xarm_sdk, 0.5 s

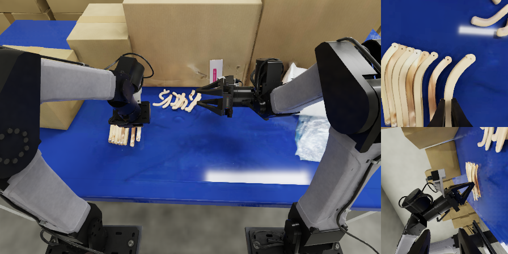R 352 -19 140, 11 99 -10, -28 -7 -96, 37. L 337 176 38, 34 1 -94, 7 -100 2, 9. Camera -75 3 562, 60 1 -80, 1 -100 -1
right.set_servo_cartesian([351.8, -18.7, 139.9, -96.2, 15.4, -8.1])
right.set_gripper_position(340)
left.set_servo_cartesian([337.3, 176.4, 37.6, 179.0, -19.7, 4.1])
left.set_gripper_position(80)

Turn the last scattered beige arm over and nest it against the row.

right.set_servo_cartesian([349.9, -27.1, 170.0, -94.7, 12.4, -5.7])
right.set_gripper_position(352)
left.set_servo_cartesian([329.8, 177.8, 18.9, 180.2, -18.5, 3.1])
left.set_gripper_position(0)
